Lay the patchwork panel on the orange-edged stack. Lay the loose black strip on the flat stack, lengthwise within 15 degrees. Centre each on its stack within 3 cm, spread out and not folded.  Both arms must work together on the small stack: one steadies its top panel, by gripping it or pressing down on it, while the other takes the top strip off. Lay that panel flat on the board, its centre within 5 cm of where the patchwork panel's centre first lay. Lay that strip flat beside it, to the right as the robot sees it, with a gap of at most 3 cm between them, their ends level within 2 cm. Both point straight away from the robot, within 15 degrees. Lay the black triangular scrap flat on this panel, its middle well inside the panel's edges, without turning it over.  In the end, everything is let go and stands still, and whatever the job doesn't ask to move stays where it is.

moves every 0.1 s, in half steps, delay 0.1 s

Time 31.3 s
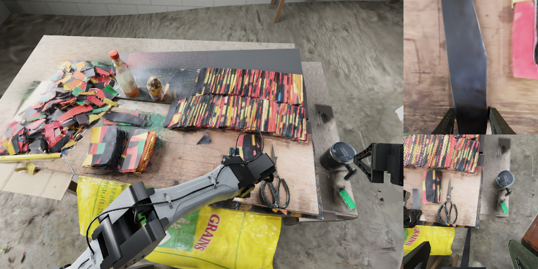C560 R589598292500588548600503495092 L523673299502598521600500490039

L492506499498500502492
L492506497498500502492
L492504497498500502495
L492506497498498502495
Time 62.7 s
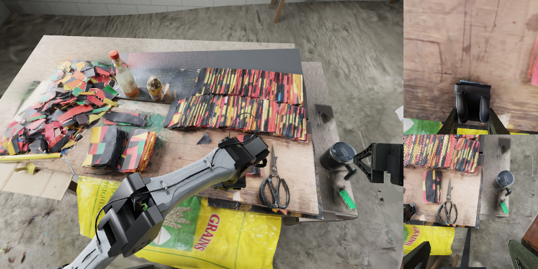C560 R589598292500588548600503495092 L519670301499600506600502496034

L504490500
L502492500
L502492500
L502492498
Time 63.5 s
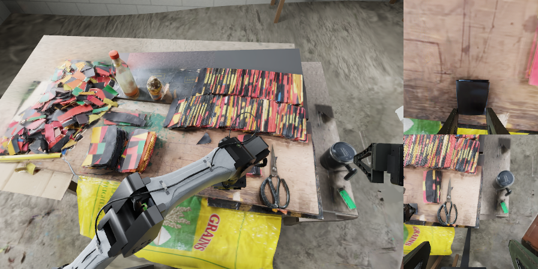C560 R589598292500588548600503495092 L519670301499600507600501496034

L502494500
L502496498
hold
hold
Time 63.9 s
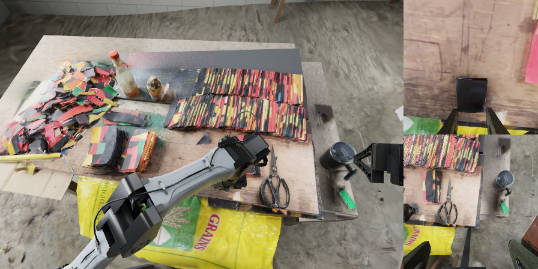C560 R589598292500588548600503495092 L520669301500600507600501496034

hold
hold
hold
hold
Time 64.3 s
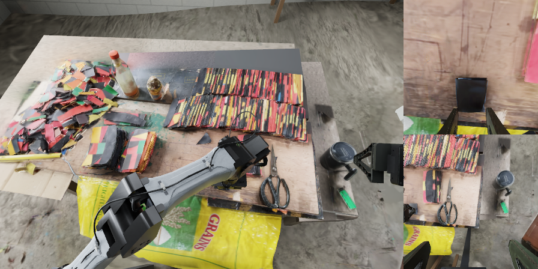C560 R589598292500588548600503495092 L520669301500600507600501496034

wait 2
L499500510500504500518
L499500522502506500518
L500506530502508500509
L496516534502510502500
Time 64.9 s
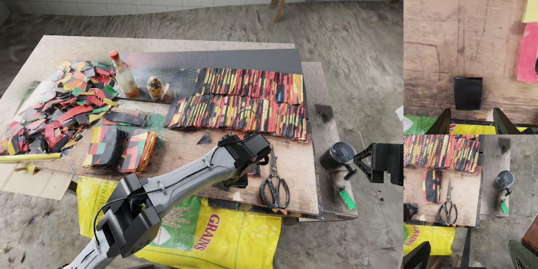C560 R589598292500588548600503495092 L522666302503600508600498493051

L490534529500508506500
L485554521497506510500
L483566509495504512500
L482574505493502512500
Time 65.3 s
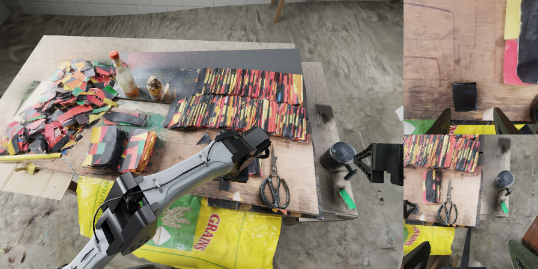C560 R589598292500588548600503495092 L522664305505599510599496490051

L482570503495500512500
L478568501493500514500
L474568498491500515495
L476566498493500516495
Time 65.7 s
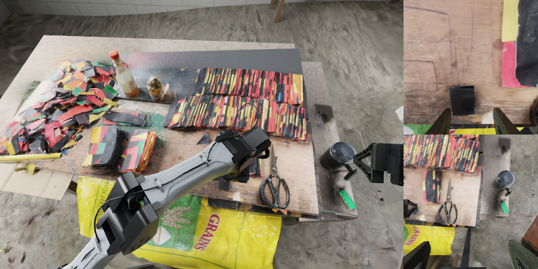C560 R589598292500588548600503495092 L523665306506599511599495490050

L476566498493500514492
L476564498493500514492
L478556499493500514492
L484536501495500510492
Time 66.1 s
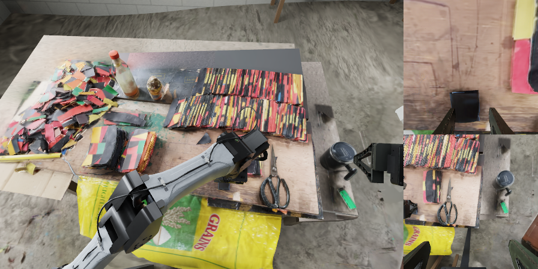C560 R589598292500588548600503495092 L521671305502600508599499490038

L492514501500500504492
L496506502500500502492
L498506502500500502492
L498506502500500502492
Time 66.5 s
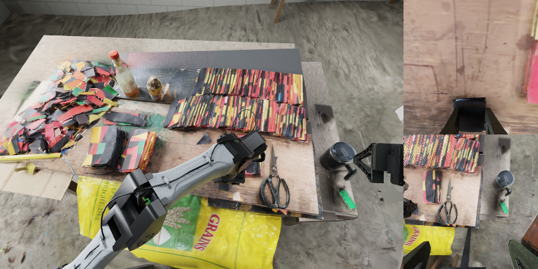C560 R589598292500588548600503495092 L520672305501600507599500489028

L496508502500500502492
L494508502500500502492
L494508502500500504492
L492508501502500504492
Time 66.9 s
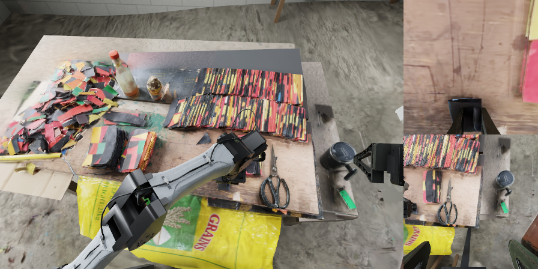C560 R589598292500588548600503495092 L521672306502600507599499489018

L490508501502500504492
L490510499500500506493
L490508499500500506494
L492508499500500504495
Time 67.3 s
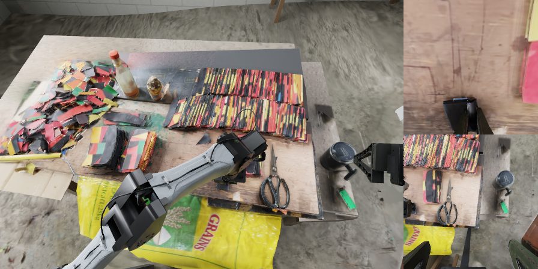C560 R589598292500588548600503495092 L521672306502600508599499489010

L494508500500500504495
L492508499500500504495
L492508499500500504495
L494508500500500504506
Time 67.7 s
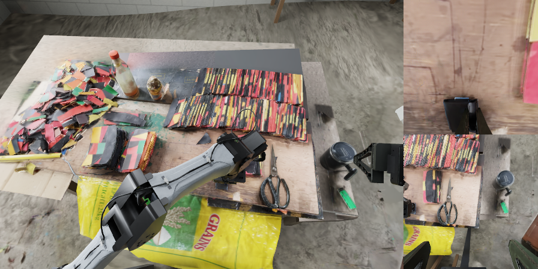C560 R589598292500588548600503495092 L521672306502600508599499489009

L494508500
L496506500
L496506500
L496506500
L496506500
L496506500500498502514
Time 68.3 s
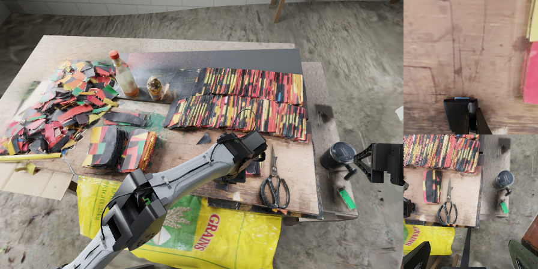C560 R589598292500588548600503495092 L521672306501600508599499489009

L496506500500498502506
L496506500
L494506502
L494506500
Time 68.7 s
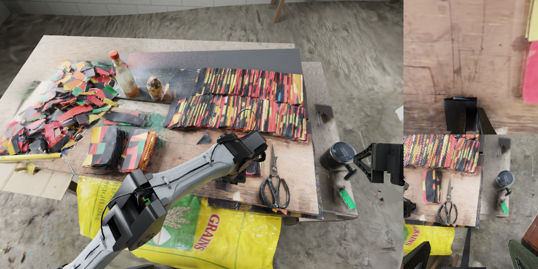C560 R589598292500588548600503495092 L521672306502600508599499489015

L494506500
L494506500
L494498500
L494490500
L496482502500498502515
L500472502500498500515
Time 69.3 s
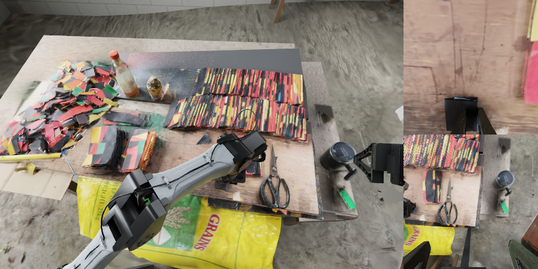C560 R589598292500588548600503495092 L520672306500600508599501489022

L506470504500498498533
L514464507503498492526
L520464507505500488512
L520464507505500488500
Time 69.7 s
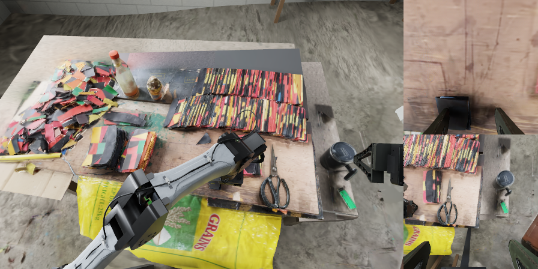C560 R589598292500588548600503495092 L518672305495600506599505489055

L520464507503498488500
L518464507503498488500
L519464509505498488500
L519464509505498488500
L519464509505498488500
L520466507503500490500
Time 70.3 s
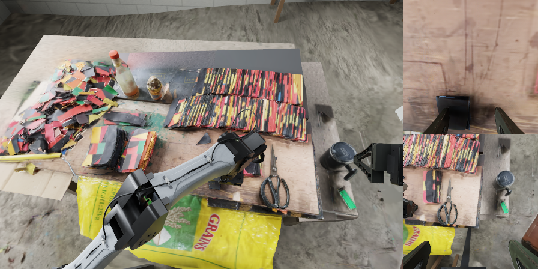C560 R589598292500588548600503495092 L518671306496600507599504490055

L516472501503500490500
L512480499501500492500
L505488492
L504488494
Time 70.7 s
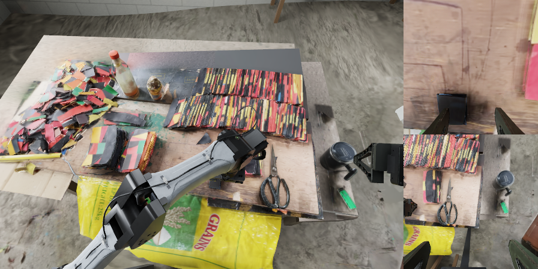C560 R589598292500588548600503495092 L519669306498600508599503490055

L504488494
L502488496
L502490498
L500496496
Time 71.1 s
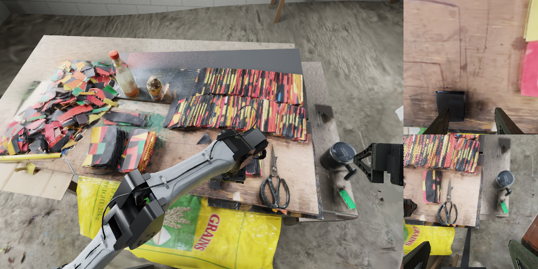C560 R589598292500588548600503495092 L520668306500600508599501490055

L498502496
L498506496
L498504498
hold
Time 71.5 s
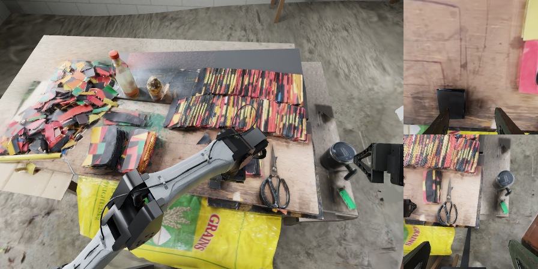C560 R589598292500588548600503495092 L519668306500600507599501490055

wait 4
L488502503500504500500
L476502504500508500500
L465502508502512500500
L459498513502516500500
L467506514502514500500
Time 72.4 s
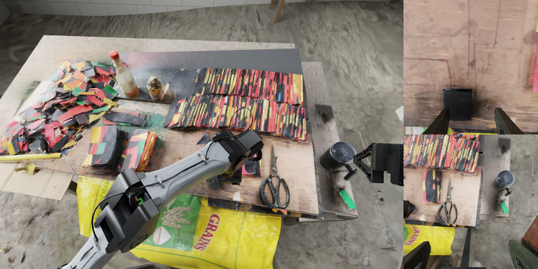C560 R589598292500588548600503495092 L515669305500600507599501487055

L479516513500512500500
L490524507500508502500
L494526504500506502500
L496526504
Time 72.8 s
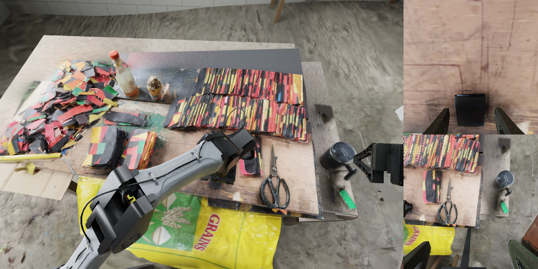C560 R589598292500588548600503495092 L513671306501600508599501484055

L496528504
L496520504
L496516504
L496514504
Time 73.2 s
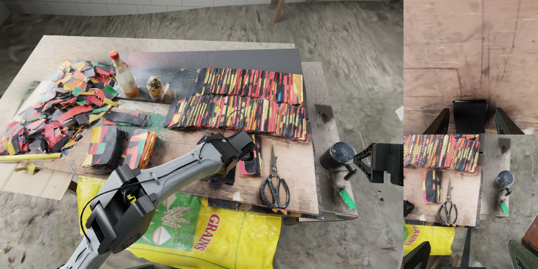C560 R589598292500588548600503495092 L513673306501600508599500484055

L496514504
L496514504
L496514504
L496514504
L494514504
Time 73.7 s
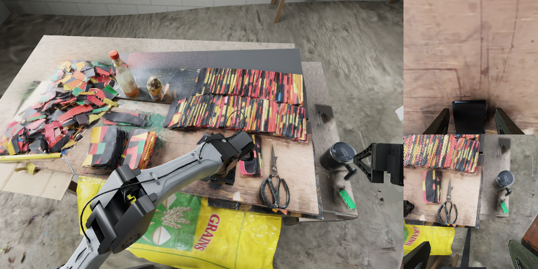C560 R589598292500588548600503495092 L513673306501600508598500483055

L496512502
L496512502
L496512500
L496512500
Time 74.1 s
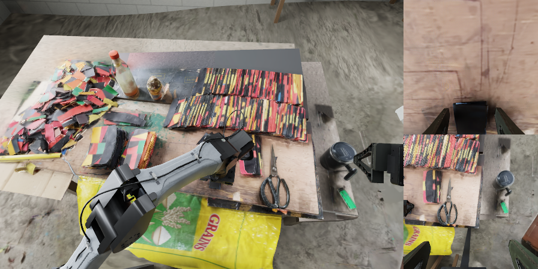C560 R589598292500588548600503495092 L513673307501600509598500482055

L496510500
L498508500
L498508500
L498508500498500502495
L498508500498500502495
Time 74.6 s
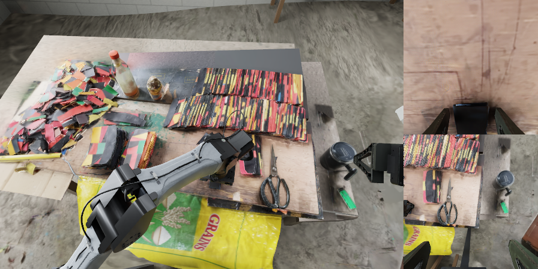C560 R589598292500588548600503495092 L513673307501600508598500482053

L498506500498500502492
L498506500500500502492
L498506500500500502492
L498506500500500502492
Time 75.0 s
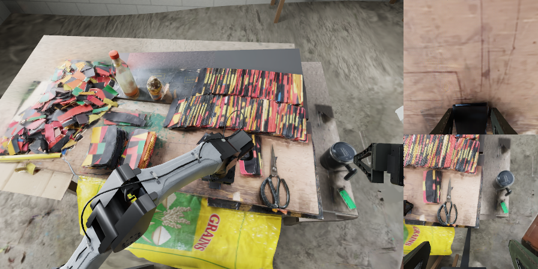C560 R589598292500588548600503495092 L513673307501600508598500482042

L498506500500500502492
L498506500500500502492
L498506500500500502492
L498506500500500502495
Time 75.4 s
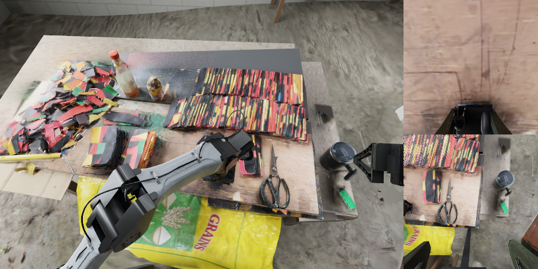C560 R589598292500588548600503495092 L513673307501600508598500482037

L498506500500500502495
L498506500500500502506
L498506500
L498506500
L500496500
L500490502502500498500
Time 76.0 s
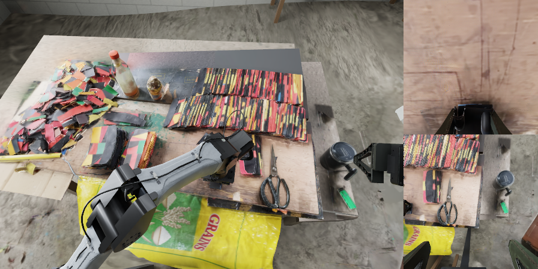C560 R589598292500588548600503495092 L513673307501600508598500482037

L502480502
L500472502
L498464500500500500500
L500456502
L509456509
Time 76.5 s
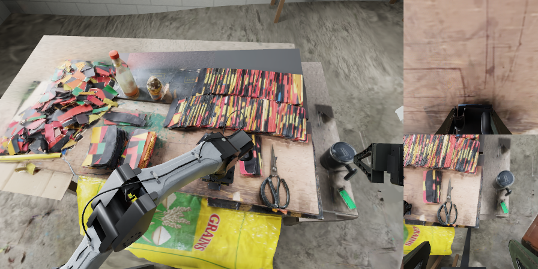C560 R589598292500588548600503495092 L511673306498600506598503482037

L515460511507500492500
L513466509506500494500
L512468507504500494500
L512470507504500494500
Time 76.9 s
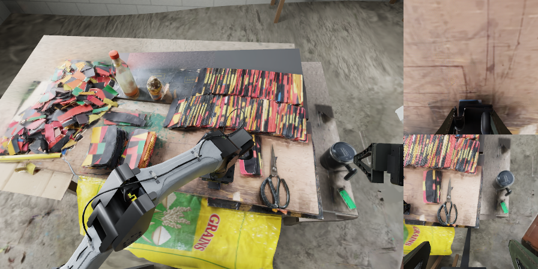C560 R589598292500588548600503495092 L512672306498600506598503482037

L513470509506500494500
L512472507506500494500
L506478504
L504482500
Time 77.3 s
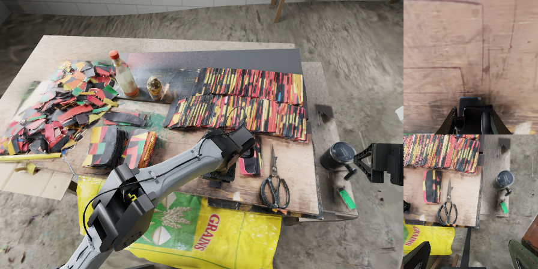C560 R589598292500588548600503495092 L512670307499600507598502482037

L504482500
L504482500
L504482500
L504484502
L504486500
L502490500
L500496500
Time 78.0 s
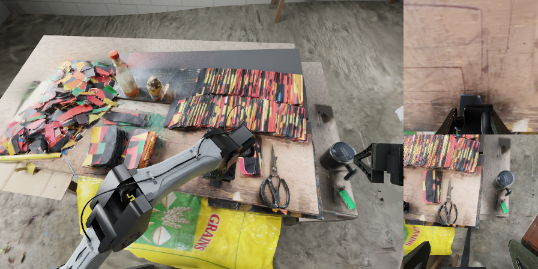C560 R589598292500588548600503495092 L513668308501600508598501482037

hold
hold
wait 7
L499494492500492500500
L497486486504486500500
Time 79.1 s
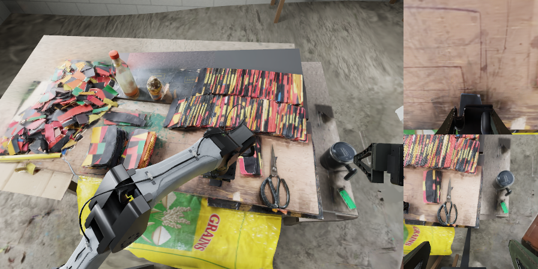C560 R589598292500588548600503495092 L513668308501600509599501483037

L495474480508478499500
L494466472510472499500
L496464468510468499500
L498468470512466501500
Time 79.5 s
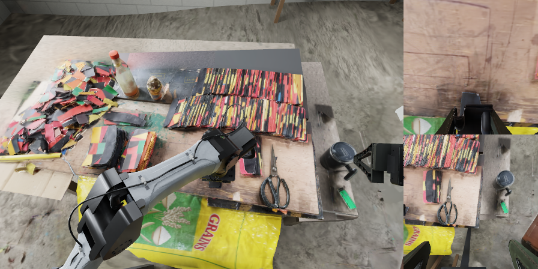C560 R589598292500588548600503495092 L512662304500599513600500494037

L493476478510468503500
L489482485510470503500
L487496509506478502500
L486506529504486502500
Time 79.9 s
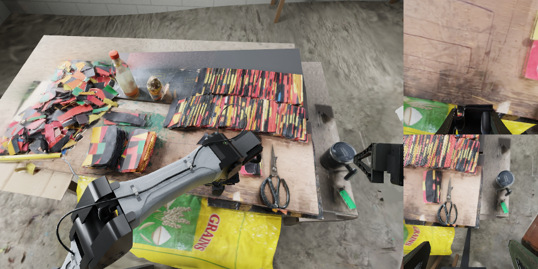C560 R589598292500588548600503495092 L512658303499598518600499508037

L489512543502492502500
L490516555
L490528561
L488546557497500508500
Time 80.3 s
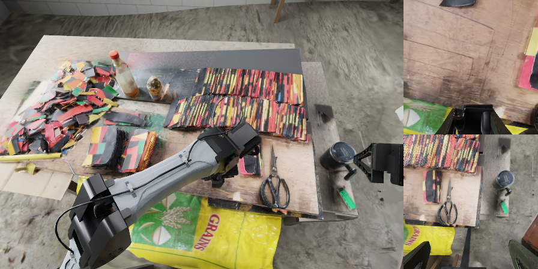C560 R589598292500588548600503495092 L511655309501598521599496512037

L491556552495504510500
L491558550495504508500
L491560546496504506500
L491562542496504506500
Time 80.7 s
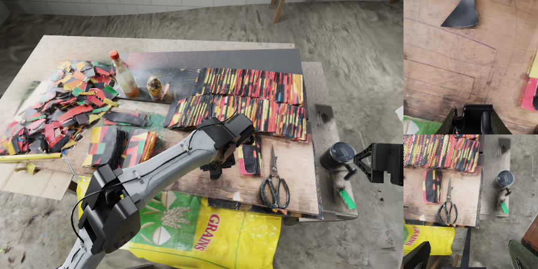C560 R589598292500588548600503495092 L510659317499598520599498513037

L494568536496504506500
L494576532493504508500
L490580523491504509500
L491584515491504509500
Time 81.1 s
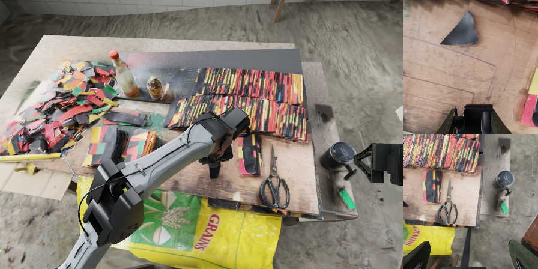C560 R589598292500588548600503495092 L509661323500597522599497513037

L494580506489504509500
L496566506492504505500
L496550506494502504500
L498542506494502504500
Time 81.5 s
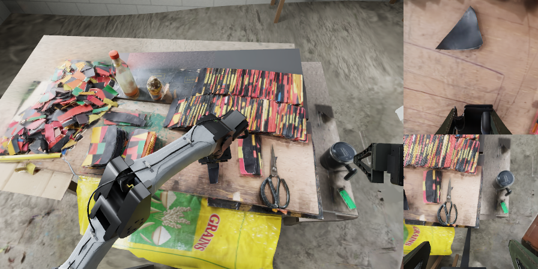C560 R589598292500588548600503495092 L509667324498598521599499512037

L496542502494502504500
L496542502494502504500
L496542502494502504500
L496542502494502504500
L496536502494502504500
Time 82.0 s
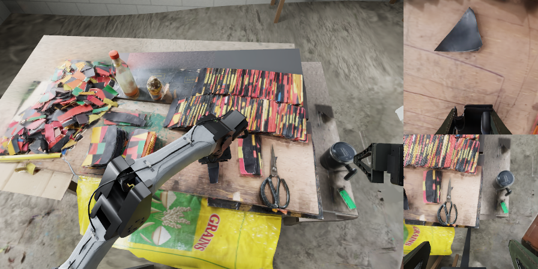C560 R589598292500588548600503495092 L509669324497598520599500512037

L498522500
L502506502
L504498502
L504498500
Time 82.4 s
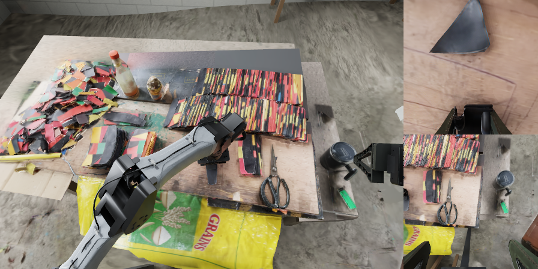C560 R589598292500588548600503495092 L508672324496598518599502511037

L504498500
hold
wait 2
L502498502500500500518
L502498500500500500517
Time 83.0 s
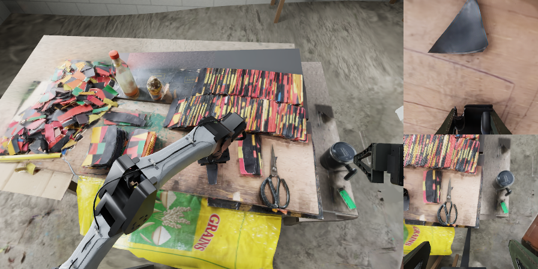C560 R589598292500588548600503495092 L509672324497598518599501511044

L500498500500500500510
L498500498
L498492498
L500484500502500498500
L500472496500500500500
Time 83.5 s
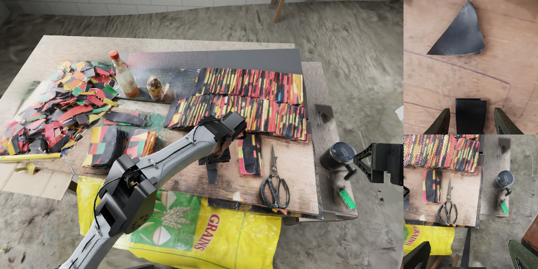C560 R589598292500588548600503495092 L509672325498598518599500511053

L497462488
L502462466496500500500
L508472444494500498500
L507472426490498495500
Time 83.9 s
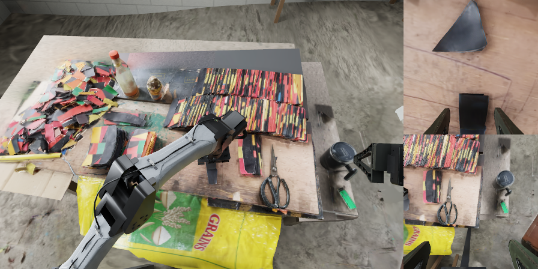C560 R589598292500588548600503495092 L508671322496599515599503511053

L510468410490498495500
L513462423492498493500
L512462439497498492500
L506466462499496492500
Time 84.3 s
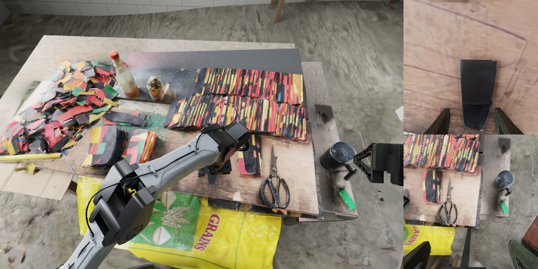C560 R589598292500588548600503495092 L509670311495599509599504510053

L503470478500496494500
L503470486502496494500
L503470488504498494500
L503470488504498496500
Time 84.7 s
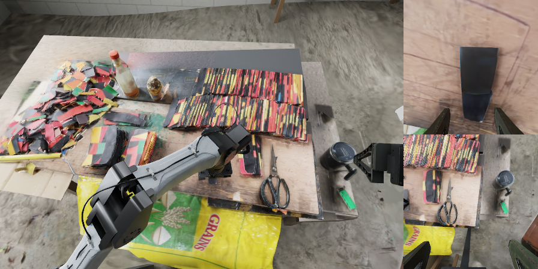C560 R589598292500588548600503495092 L509671309496600508599504511053

L503470488
L505472490
L501482492
L498496496
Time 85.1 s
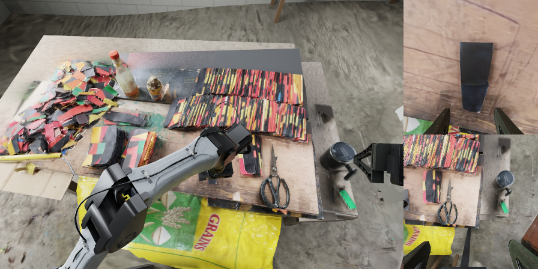C560 R589598292500588548600503495092 L510666308498599510599501511053

L496504500
L496506500
L496506500
L496506500
L498504500
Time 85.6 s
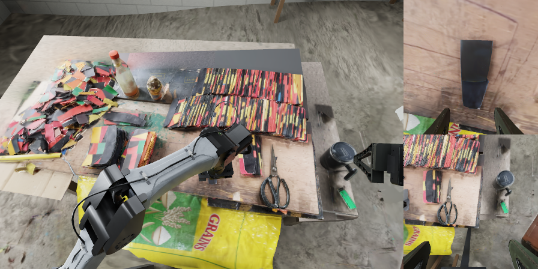C560 R589598292500588548600503495092 L509666308498600510599501512053

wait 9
L502510500500504500500
L504518498500506500500
L502528496498506500500
L502536496498508500500
L500538496498506502500
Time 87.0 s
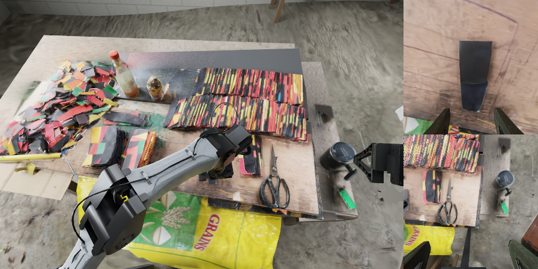C560 R589598292500588548600503495092 L510668308499599511599500511053

L500538494498506502500
L500538494
L498540494496504504500
L498534494496504504500
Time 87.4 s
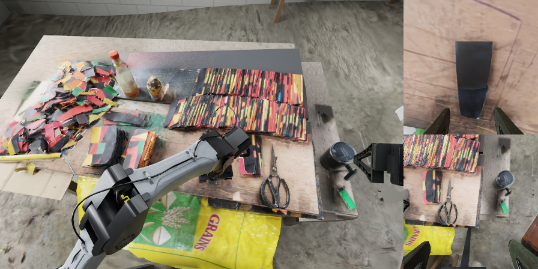C560 R589598292500588548600503495092 L510670308499599511599500510053

L496530496496504504500
L496528496
L498526496
L498526496496504502495
L498526496496504502495
